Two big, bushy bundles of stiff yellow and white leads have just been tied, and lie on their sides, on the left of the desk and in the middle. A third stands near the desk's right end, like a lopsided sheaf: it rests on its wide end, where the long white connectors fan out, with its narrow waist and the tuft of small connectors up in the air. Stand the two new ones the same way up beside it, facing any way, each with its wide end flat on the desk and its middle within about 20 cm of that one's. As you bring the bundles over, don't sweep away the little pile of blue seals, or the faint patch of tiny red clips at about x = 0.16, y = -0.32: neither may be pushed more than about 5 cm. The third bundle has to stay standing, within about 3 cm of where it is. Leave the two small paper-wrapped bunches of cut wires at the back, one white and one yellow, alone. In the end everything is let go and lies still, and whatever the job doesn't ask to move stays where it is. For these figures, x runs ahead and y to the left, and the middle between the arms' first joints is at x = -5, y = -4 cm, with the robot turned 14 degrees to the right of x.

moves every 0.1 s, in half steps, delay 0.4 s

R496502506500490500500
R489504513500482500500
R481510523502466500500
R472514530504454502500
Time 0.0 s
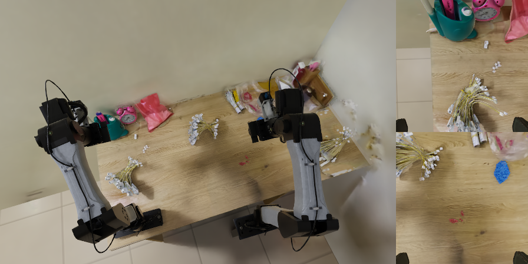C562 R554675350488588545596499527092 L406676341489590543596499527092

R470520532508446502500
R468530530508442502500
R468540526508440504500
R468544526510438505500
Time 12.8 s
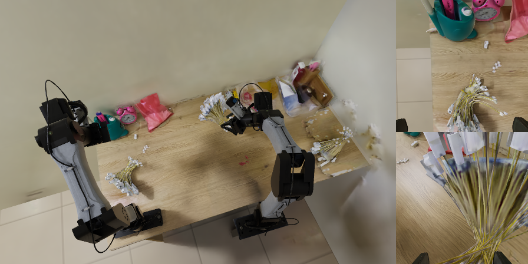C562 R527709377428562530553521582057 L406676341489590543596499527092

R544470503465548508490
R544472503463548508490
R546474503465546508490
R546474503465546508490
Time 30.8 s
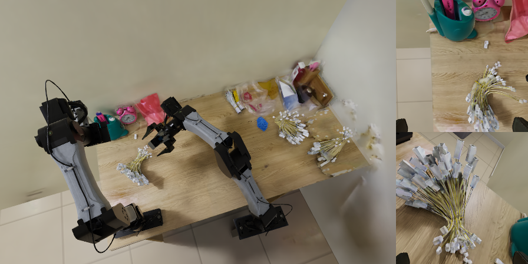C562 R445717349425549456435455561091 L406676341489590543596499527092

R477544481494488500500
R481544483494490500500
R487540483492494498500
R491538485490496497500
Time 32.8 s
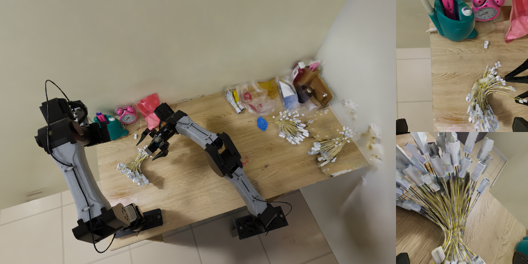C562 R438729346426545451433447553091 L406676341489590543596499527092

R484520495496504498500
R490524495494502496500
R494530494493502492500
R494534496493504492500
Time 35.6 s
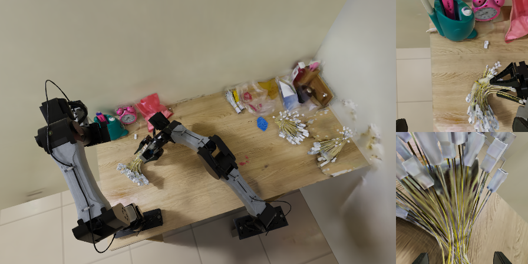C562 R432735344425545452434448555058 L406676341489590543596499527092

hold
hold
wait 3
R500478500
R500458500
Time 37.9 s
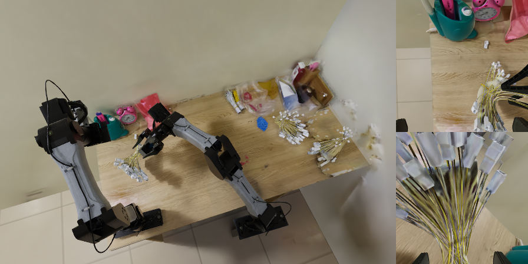C562 R434719344425544452434446553057 L406676341489590543596499527092

R500514498
R500514498
R500514498
R500514498
R500514498
R500514498
R500514498
R500512498
R500512498
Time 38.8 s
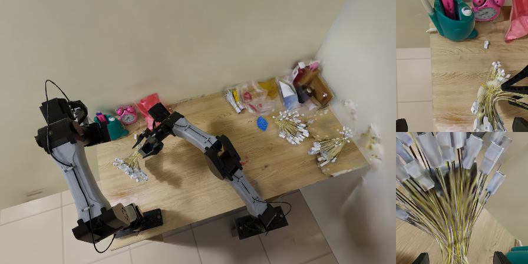C562 R434719344425544451434447553057 L406676341489590543596499527092

R500510500
R500510500
R500506500
hold
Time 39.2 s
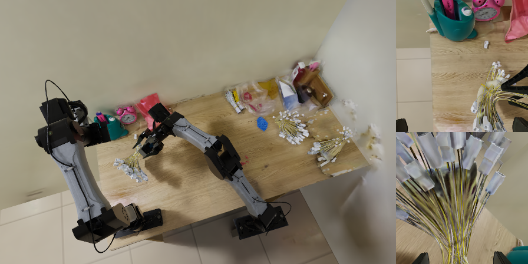C562 R434719344425544451434447554057 L406676341489590543596499527092

hold
hold
R510488501502508494490
R520478501503516488490
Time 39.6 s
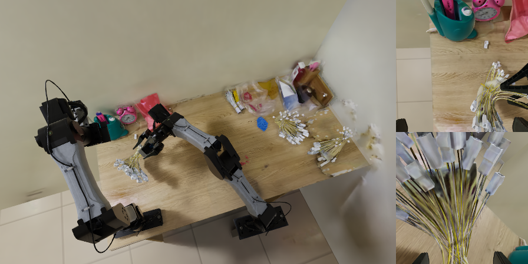C562 R434720344425544451434448554057 L406676341489590543596499527092

R540458505505528480490
R551416511515538479490
R563390520519544481490
R572392527521546479490
R582418531516548475490
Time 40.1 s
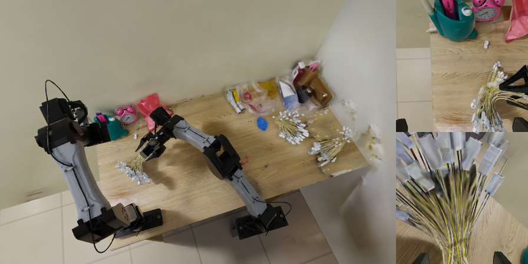C562 R437727342427550452432457559057 L406676341489590543596499527092

R590442534514550471490
R568460528511538477490
R570460528513536479490
R579456525513538479490
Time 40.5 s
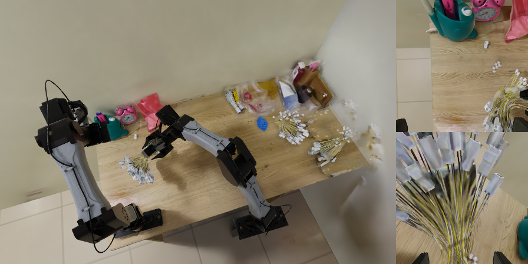C562 R447715343426561470439460569057 L406676341489590543596499527092

R573456523513534481490
R576448527515534483490
R585452525513536481490
R581460521511532481490
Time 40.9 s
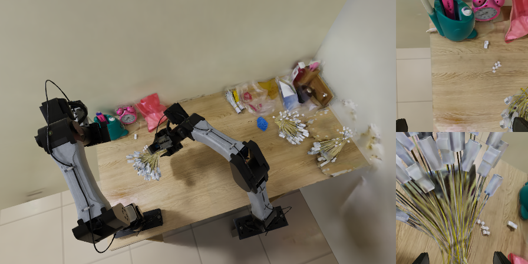C562 R458714344433572482447469579057 L406676341489590543596499527092

R585458523513534481490
R589460522513534479490
R587464519513532481490
R589462522513532481490
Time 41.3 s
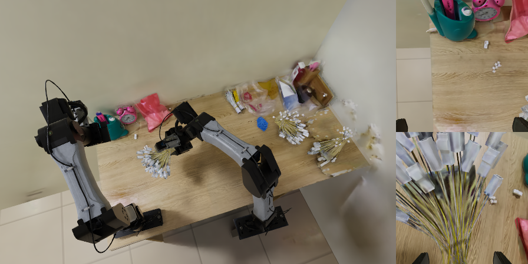C562 R470711346440579493456474586057 L406676341489590543596499527092

R595466520511534479490
R593468518511532479490
R595468518513532479490
R599470514513532477490
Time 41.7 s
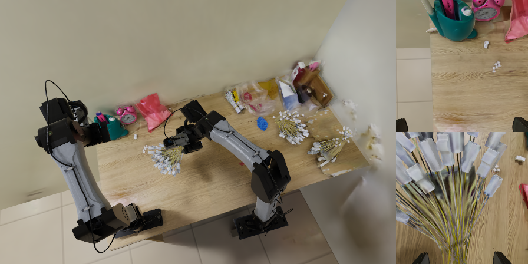C562 R481709348448586501465478591057 L406676341489590543596499527092

R599472514513530479490
R601472514511530477490
R603474512509530477490
R604476511511530477490
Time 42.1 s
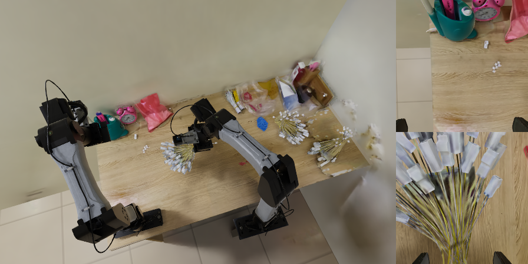C562 R495708349460591506477483596057 L406676341489590543596499527092

R606476509512530475490
R608478505510530475490
R610480505510530473490
R612482503508528472490
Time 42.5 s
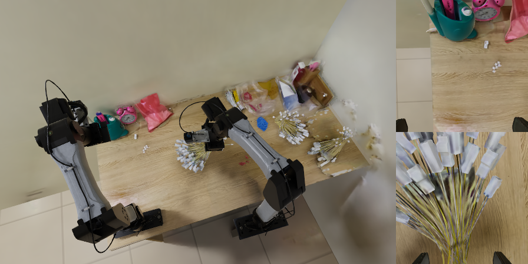C562 R508707350471595510489487598057 L406676341489590543596499527092

R612482501508528472490
R612484499508526472490
R584482499509518477490
R584484497507518476490
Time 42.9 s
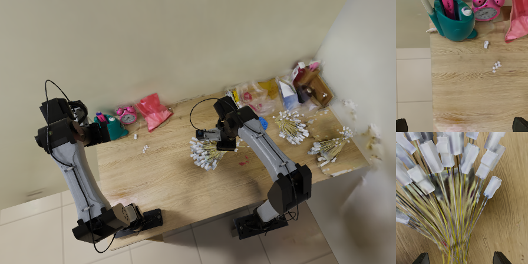C562 R523707349484598510502490599057 L406676341489590543596499527092

R593484494505520476490
R609486491504524472490
R587484493507516476490
R585486493508516474490
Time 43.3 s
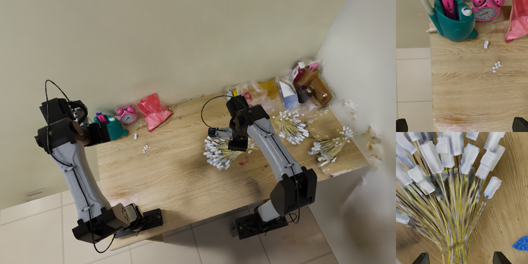C562 R535707349494599510512491599057 L406676341489590543596499527092

R593488488504516472490
R609488487502520470490
R589486488504514474490
R589486486502512472490
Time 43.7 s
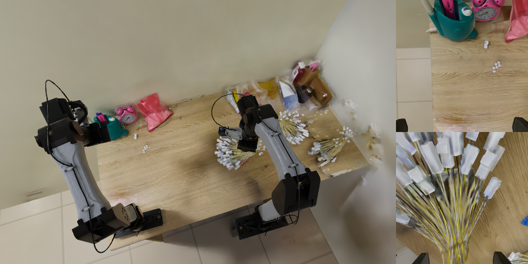C562 R547708349503600507523492597057 L406676341489590543596499527092

R593488482500512472490
R607490481498516468490
R587488483498510472490
R587490481496508472490
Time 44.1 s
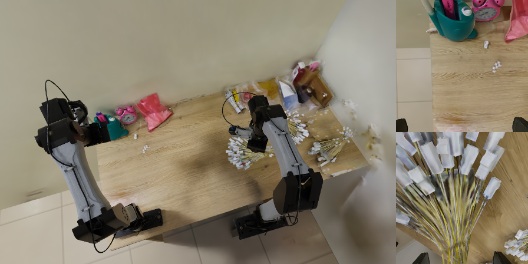C562 R558709348511599504534492594057 L406676341489590543596499527092

R593496480494510470490
R608502477490514467490
R585500479492508471490
R587502479488508471490
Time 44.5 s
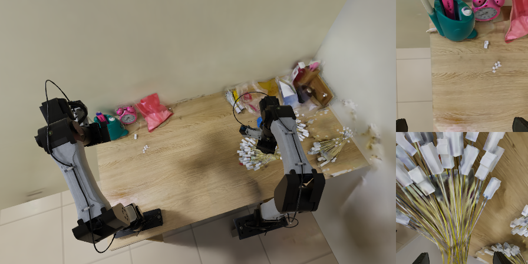C562 R570710347519598500543492590057 L406676341489590543596499527092

R593506482488510469490
R608510479484514467490
R585504481486508471490
R585506479486508471490
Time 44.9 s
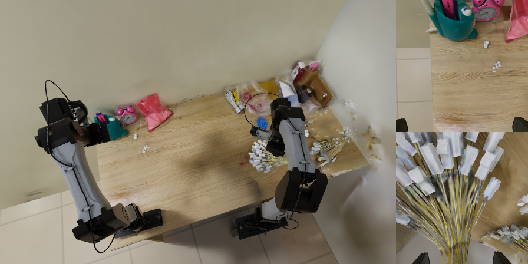C562 R581712344526596494550492586057 L406676341489590543596499527092

R591510480486508469490
R600514474482512467490
R580506473482506471490
R570504476485500477490
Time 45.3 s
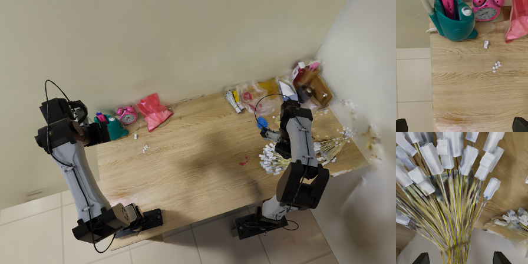C562 R593715342532594487558492581057 L406676341489590543596499527092

R565504480489496481490
R563508480489496483490
R553506479487494485490
R545504481487492485490
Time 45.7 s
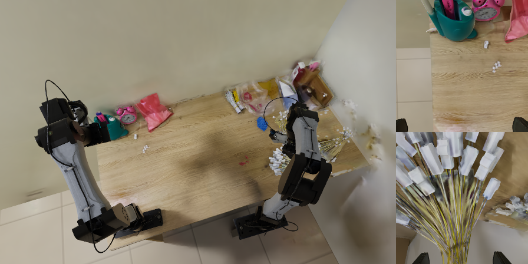C562 R603719340537591480564490576057 L406676341489590543596499527092

R539502482489492485490
R537502482489492487490
R535500482489494487490
R533498484489494487490
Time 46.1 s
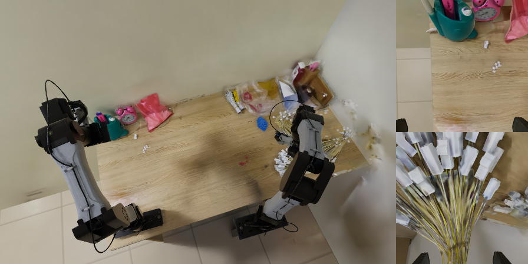C562 R609722340538590480565490576057 L406676341489590543596499527092

R529500484489494487490
R529502484489494487490
R527504482489494487490
R523502481487494487490
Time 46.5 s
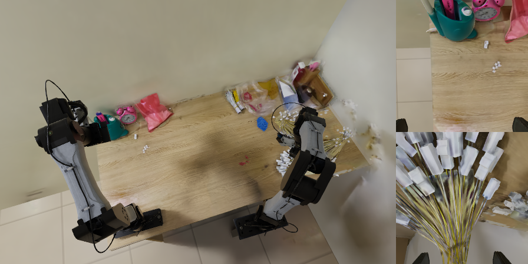C562 R611724339539590480564489576057 L406676341489590543596499527092

R521500481487496489490
R519498481487496489490
R517498481487496491490
R517498483487494491490
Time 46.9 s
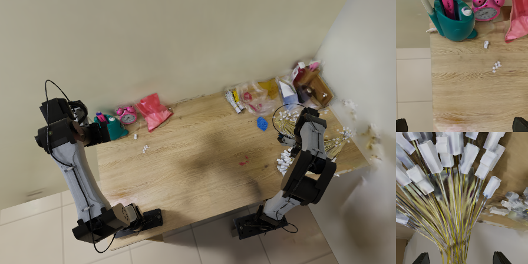C562 R613725340540590481564488576057 L406676341489590543596499527092

R517498483489494491490
R517498483489496491490
R513498485489496491490
R511496489492498494490
R506496494
R502498498
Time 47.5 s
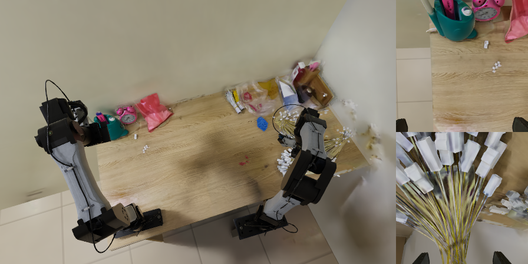C562 R614725339542589480562488577057 L406676341489590543596499527092

hold
hold
hold
hold
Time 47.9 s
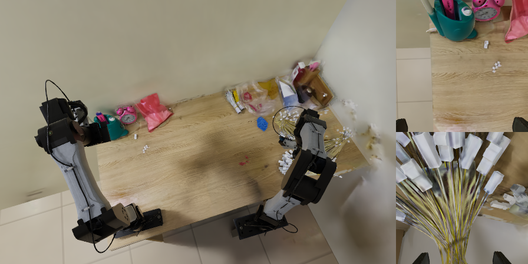C562 R615725338545587477561489579057 L406676341489590543596499527092

R500498502502500500536
R500498502502500500536
R498498502502500500527
hold
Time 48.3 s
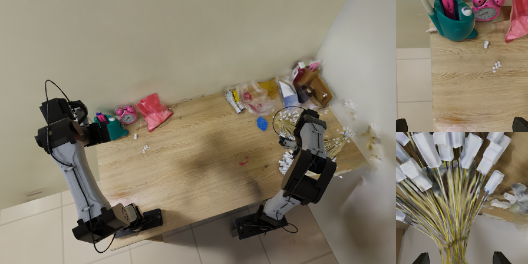C562 R616725337545586477561489579057 L406676341489590543596499527092

hold
hold
hold
hold
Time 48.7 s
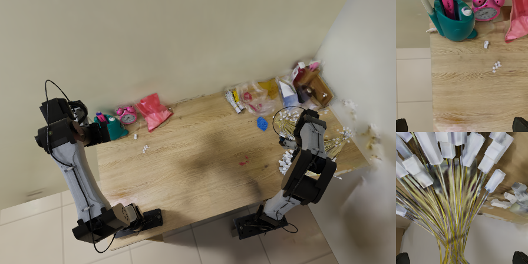C562 R616725337545586477561490579091 L406676341489590543596499527092

R492488503
R488478507
R477452517
R470428532508502499500
R461406544514502497500
R457398545514504495500
R470430538514506495500
R486466531516506497500
